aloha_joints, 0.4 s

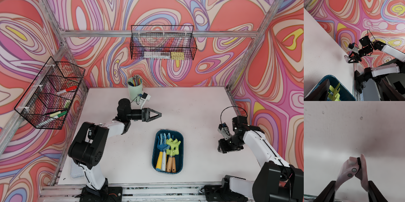R joints -13 72 45 -58 -4 -21, 202 -340 77, 10 5 -99, 14 -99 -4, 50. L joints -19 103 52 50 70 -50, 333 18 226, 1 -100 -1, -63 -1 78, 81. Camera -116 61 887, 63 -1 -77, -1 -100 0
[-0.339, 1.793, 0.899, 0.874, 1.224, -0.879, 0.84, -0.221, 1.252, 0.778, -1.007, -0.067, -0.370, 0.52]

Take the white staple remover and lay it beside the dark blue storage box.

[-0.339, 1.793, 0.899, 0.874, 1.224, -0.879, 0.85, -0.317, 1.417, 0.716, -0.937, 0.045, -0.543, 0.45]
